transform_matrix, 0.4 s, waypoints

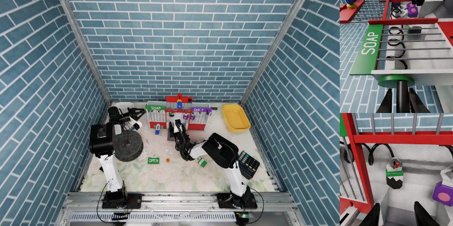R 432 19 129, 98 19 -2, 19 -98 1, 49. L 488 231 176, 42 -91 0, 0 0 -100, 25. Camera -126 60 893, 64 -1 -77, 0 -100 1
right matrix: 0.018 0.191 0.981 0.432 0.013 -0.981 0.191 0.019 1.000 0.009 -0.020 0.129; gripper: 0.049
left matrix: -0.905 0.003 0.425 0.488 -0.425 0.004 -0.905 0.231 -0.005 -1.000 -0.002 0.176; gripper: 0.025

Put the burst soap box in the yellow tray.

right matrix: -0.003 0.196 0.981 0.437 -0.007 -0.981 0.196 0.021 1.000 -0.006 0.004 0.130; gripper: 0.050
left matrix: -0.903 0.005 0.430 0.488 -0.430 0.004 -0.903 0.231 -0.007 -1.000 -0.002 0.176
